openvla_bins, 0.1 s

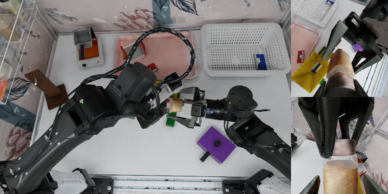R 79 22 649, -97 -12 20, 11 -99 -5, 70. L 44 23 606, 60 3 80, 44 82 -36, 41. Camera 905, -8 -40 -91

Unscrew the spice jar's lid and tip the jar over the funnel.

128 128 128 128 128 128 179 128 128 128 128 128 128 0
